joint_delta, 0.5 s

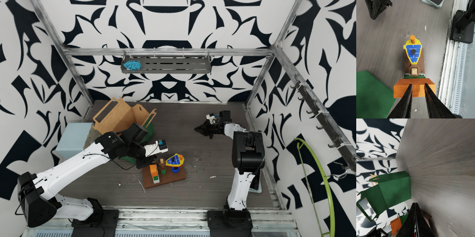R joints -1 116 73 -16 -56 36, 446 -174 103, 30 82 -49, -18 -45 -87, 0. L joints -45 80 73 -56 17 28, 203 37 212, 10 -52 -85, -97 -23 3, 26. Camera -114 -63 914, 62 0 -78, 1 -100 1

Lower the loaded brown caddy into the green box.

L494507513511485503501
